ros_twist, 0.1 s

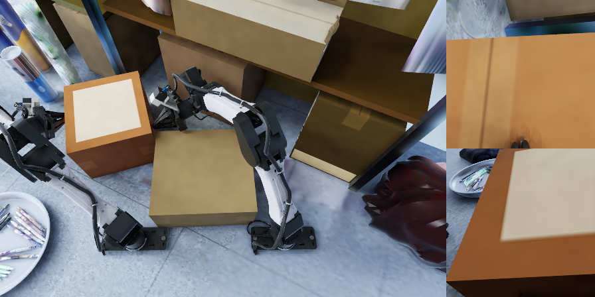R 322 170 160, -35 88 -31, 94 31 -17, 0. L 379 481 133, 68 -61 -40, 21 -36 91, 0. Camera -171 -35 890, 49 -1 -87, -1 -100 1

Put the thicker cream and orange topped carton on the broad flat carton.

right_twist: {linear: {x: 0.000, y: 0.000, z: 0.000}, angular: {x: 0.00, y: 0.00, z: 0.00}}
right_gripper: {position: 0.000}
left_twist: {linear: {x: 0.000, y: 0.000, z: 0.000}, angular: {x: 0.00, y: 0.00, z: 0.00}}
left_gripper: {position: 0.000}
